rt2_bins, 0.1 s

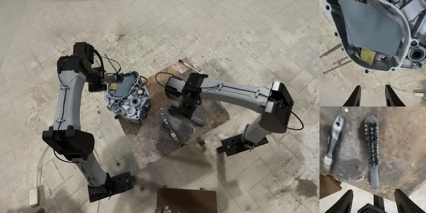R 213 -120 111, -1 -1 -100, 66 -75 0, 64. L 429 217 183, 19 -7 -98, -96 20 -20, 38. Camera 1 31 865, 34 -4 -94, -30 -95 -7

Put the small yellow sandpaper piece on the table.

0 128 128 128 128 128 128 80 129 127 126 129 128 125 151
